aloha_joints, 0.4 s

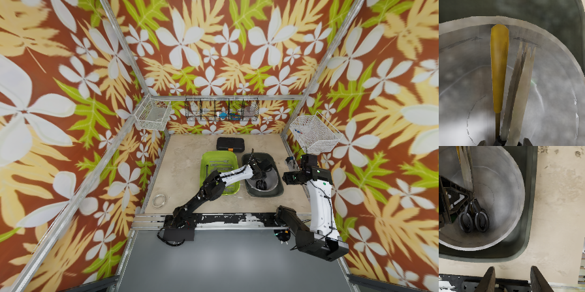R joints -17 55 64 -79 -8 -20, 185 -335 204, 36 3 -93, 8 -100 0, 35. L joints -65 140 126 -47 -5 -66, 267 -223 71, 27 -39 -88, -1 -91 41, 37. Camera -119 64 893, 63 0 -78, -1 -100 0
[-1.126, 2.449, 2.206, -0.828, -0.084, -1.156, 0.40, -0.300, 0.967, 1.117, -1.375, -0.147, -0.358, 0.37]

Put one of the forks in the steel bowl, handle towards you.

[-1.132, 2.459, 2.197, -0.787, -0.103, -1.172, 0.38, -0.300, 0.967, 1.117, -1.375, -0.147, -0.358, 0.37]
